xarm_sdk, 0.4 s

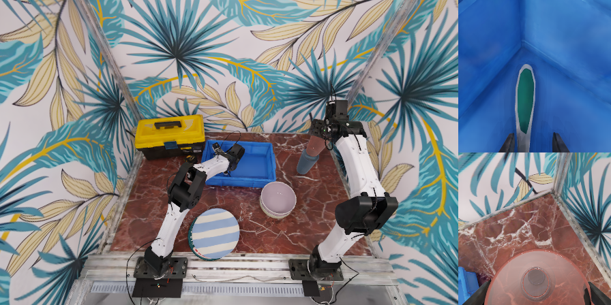R 472 -362 303, 65 -30 -70, -43 -91 0, 82. L 499 87 28, 59 28 -75, 52 -85 10, 32. Camera -105 49 886, 62 -1 -79, 1 -100 1
right.set_servo_cartesian([472.1, -362.2, 303.2, -180.0, -45.4, -25.2])
right.set_gripper_position(747)
left.set_servo_cartesian([498.5, 87.0, 27.7, 172.8, -40.5, 36.1])
left.set_gripper_position(286)

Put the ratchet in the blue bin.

right.set_servo_cartesian([472.5, -363.2, 272.1, -180.5, -44.8, -24.7])
right.set_gripper_position(377)
left.set_servo_cartesian([495.1, 95.3, 102.2, 173.3, -42.5, 33.5])
left.set_gripper_position(351)
